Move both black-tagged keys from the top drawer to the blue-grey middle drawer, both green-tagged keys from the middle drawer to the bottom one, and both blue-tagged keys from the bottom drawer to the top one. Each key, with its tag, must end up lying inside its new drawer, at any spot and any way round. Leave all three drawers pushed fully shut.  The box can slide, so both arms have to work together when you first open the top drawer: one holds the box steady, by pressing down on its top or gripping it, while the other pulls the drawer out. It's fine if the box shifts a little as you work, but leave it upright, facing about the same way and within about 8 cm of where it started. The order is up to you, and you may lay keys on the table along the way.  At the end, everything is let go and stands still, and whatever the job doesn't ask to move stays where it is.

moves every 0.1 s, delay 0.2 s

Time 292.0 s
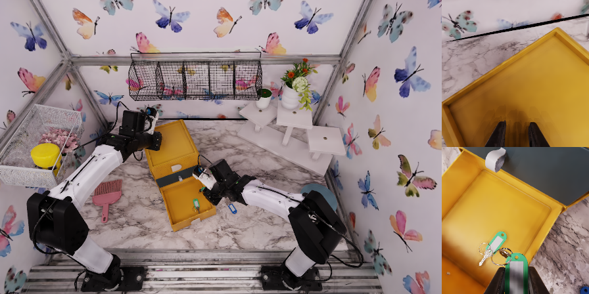C552 R484700352448579533554501584021 L437667394517569571597500476020

R471499491498496496500 L491558468476500506500
R461499489498494495500 L491558468476501505500
R472500490498496496500 L491558468476501505500
R476510493498497496500 L491558468476501505500
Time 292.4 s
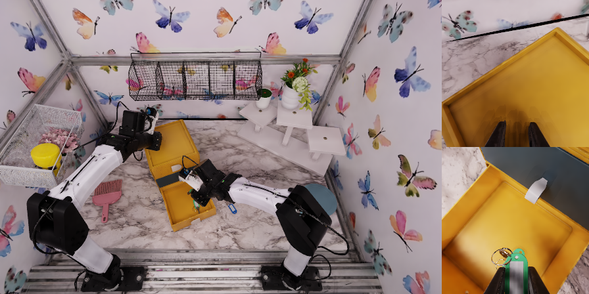C552 R474700350447580529549501587021 L437667394517569571597500476020

R479519496498497496500 L491558468476501506500
R473525497498496496500 L490558468476501506500
R477526498499497497500 L490558468476500506500
R483522502 L490558469476500506500
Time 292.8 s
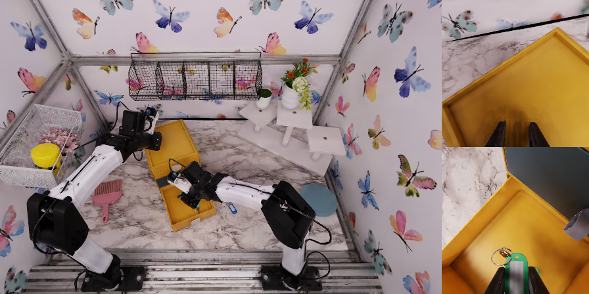C552 R464705348448582523542502591021 L437667394517569571597500476020

R488515505 L491558468476500506500
R490512506503500502500 L491558468476501505500
R492511505 L491558468476501505500
R495508503 L491558468476501505500
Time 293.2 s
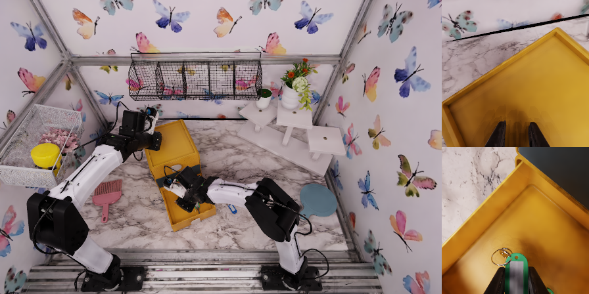C552 R460713348449584521541502591021 L437667394517569571597500476020

R498510502 L491558468476501506500
R499511501 L490558469476501506500
R500513501 L490558468476500506500
R501515501 L490558468476500506500
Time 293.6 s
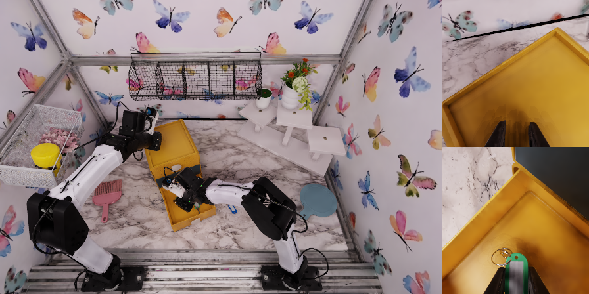C552 R458715349447582522541501591021 L437667394517569571597500476020

R501515501 L491558468476500506500
R501513501 L491558468476501505500
R501509500 L491558468476501505500
R501506500 L491558468476501505500
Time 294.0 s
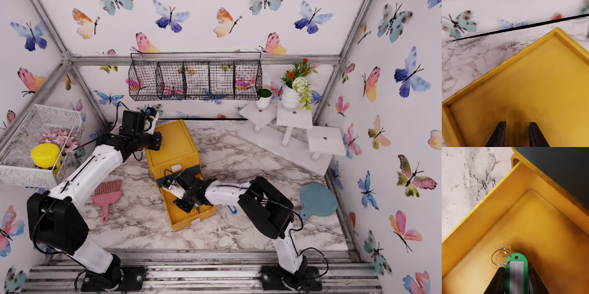C552 R457718350448582522540501591021 L437667394517569571597500476020

R501505500 L490558468476501506500
R502505499 L490558469476501506500
R502505499 L490558469476500506500
R502505499 L490558469476500506500
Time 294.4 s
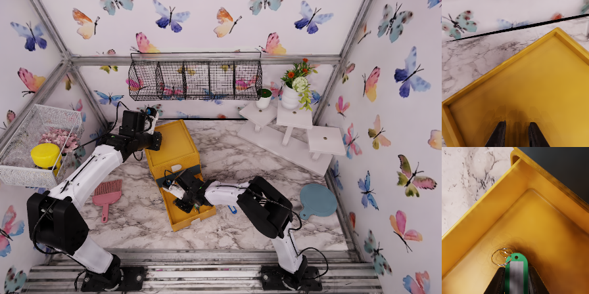C552 R457719350447582522540501591021 L437667394517569571597500476020

R502506499 L491558468476500506500
R502506499 L491558468476501505500
R503506499 L491558468476501505500
R503506500 L491558468476501505500
R503506499 L491558468476501506500
R502506499 L491558468476500506500
R502506499 L491558468476500506500
R502505499 L490558468476500506500
R502506499 L490558469476501505500
R502505499 L490558469476501505500
R503505499 L491558468476501505500
R503505499 L491558468476500506500
R503505499 L490558469476500506500
R502505499 L491558468476501506500
R502505499 L490558468476501505500
R503505499 L491558468476501505500
R503505499 L491558468476500506500
R502505499 L491558468476500506500
R502505499 L490558469476501506500
R503504500499500498537 L490558469476501505500
R503503500499500498537 L491558468476501505500
R503488496499500498520 L491558468476500505500
R504473492 L490558468476500506500
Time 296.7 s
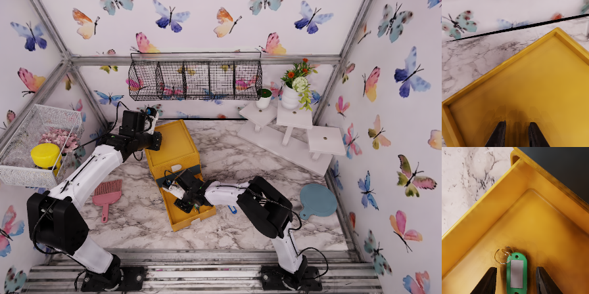C552 R457719350447582522540501592047 L437667394517569571597500476020

R506451488500501499500 L490558468476500506500
R506427487 L491558468476501506500
R509426480503507504500 L491558468476501505500
R515441471503511505500 L491558468476501505500
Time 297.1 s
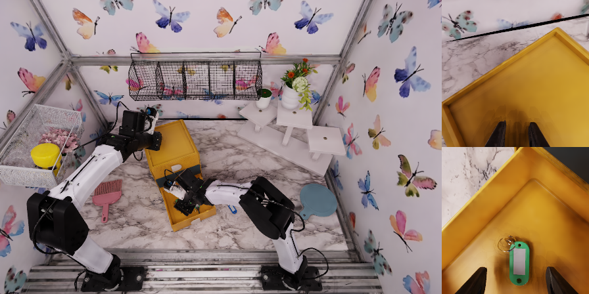C552 R460715348450584520540502592057 L437667394517569571597500476020

R523465465502514503500 L491558468476501506500
R530488462500518501500 L490558469476500506500
R530495465502521502500 L490558469476500506500
R526494471503521505500 L491558468476500505500
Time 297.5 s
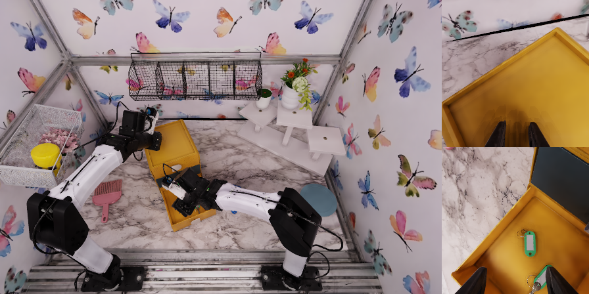C552 R462697339446580527546501589057 L437667394517569571597500476020

R523491475506524508500 L491558468476501505500
R522490478508526510500 L491558468476501505500
R518490485508523509500 L491558468476501506500
R516500490508525510500 L491558468476501506500
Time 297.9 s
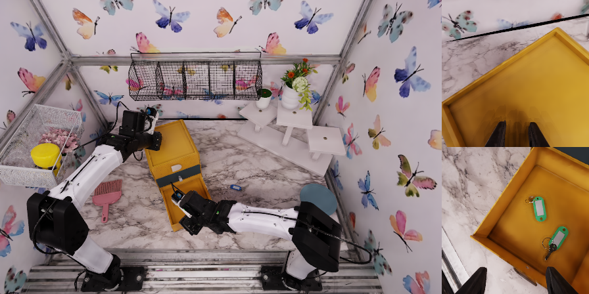C552 R472700326451580536559500581057 L437667394517569571597500476020

R515509496510529511500 L490558468476500506500
R513523500510530511500 L491558469476500506500
R510528505511530511500 L491558468476500505500
R505520512510526510500 L491558468476501505500
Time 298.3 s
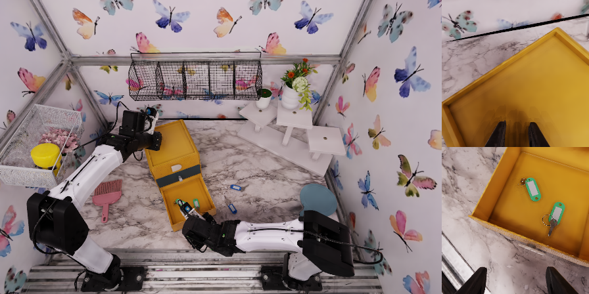C552 R477705319456575549573498568057 L437667394517569571597500476020

R499511521511524511500 L491558468476501505500
R492502528513522512500 L491558468476501506500
R488497534516517512500 L490558469476501506500
R486492538517512512500 L490558469476500506500
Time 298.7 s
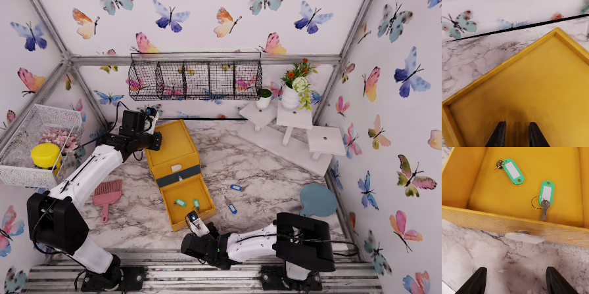C552 R479716320465570563586497551057 L437667394517569571597500476020

R481483543520508514500 L491558468476500506500
R480480547521506514500 L491558468476500506500
R480483548520504511500 L491558468476501505500
R480482549519503510500 L490558469476501505500
